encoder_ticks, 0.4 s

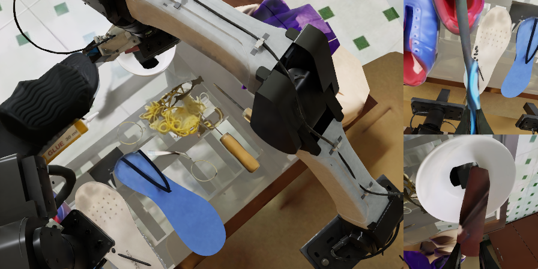R joints 14 136 133 -83 22 -62, 474 -177 111, 14 -35 -92, 95 -21 23, 23. L joints -21 88 82 -84 0 -33, 243 135 169, 0 1 -100, 20 -98 -1, 7. Camera 153 4 746, 21 -17 -96, -64 -77 0
2206,3598,3560,1102,2299,1341,23,1805,3051,2983,1089,2047,1676,7

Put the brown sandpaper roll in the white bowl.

2237,3657,3568,1112,2408,1320,19,1805,3051,2983,1089,2047,1676,0
